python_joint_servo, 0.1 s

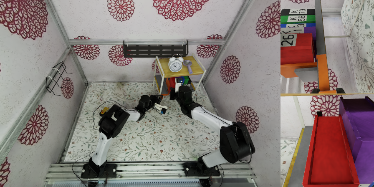R joints 20 88 56 11 13 6, 458 -181 233, 94 9 -33, 10 -100 -1, 30. L joints -39 125 70 47 13 91, 443 -99 156, 61 -78 -11, -6 9 -99, 18. Camera -122 64 880, 64 -1 -77, -2 -100 0
right.servo_j([0.342, 1.533, 0.979, 0.189, 0.218, 0.110])
right.gripper.move(0.030)
left.servo_j([-0.673, 2.179, 1.230, 0.824, 0.221, 1.594])
left.gripper.move(0.018)

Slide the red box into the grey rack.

right.servo_j([0.347, 1.549, 0.972, 0.213, 0.233, 0.095])
right.gripper.move(0.019)
left.gripper.move(0.003)
